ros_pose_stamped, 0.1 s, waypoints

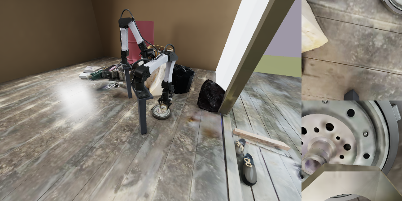R 273 -171 130, -2 -1 -100, 41 -91 0, 88. L 221 159 399, 17 -12 -98, -58 -81 0, 40. Camera -146 -899 789, 29 76 -58, 94 -35 0
right_pose: {position: {x: 0.2730, y: -0.1708, z: 0.1304}, orientation: {x: 0.978, y: 0.209, z: -0.009, w: 0.001}}
right_gripper: {position: 0.0881}
left_pose: {position: {x: 0.2211, y: 0.1590, z: 0.3993}, orientation: {x: 0.947, y: -0.303, z: 0.099, w: 0.033}}
left_gripper: {position: 0.0397}

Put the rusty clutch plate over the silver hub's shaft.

right_pose: {position: {x: 0.2770, y: -0.1421, z: 0.1247}, orientation: {x: 0.980, y: 0.201, z: -0.001, w: -0.001}}
right_gripper: {position: 0.0478}
left_pose: {position: {x: 0.2213, y: 0.1589, z: 0.3990}, orientation: {x: 0.947, y: -0.303, z: 0.100, w: 0.033}}
left_gripper: {position: 0.0399}
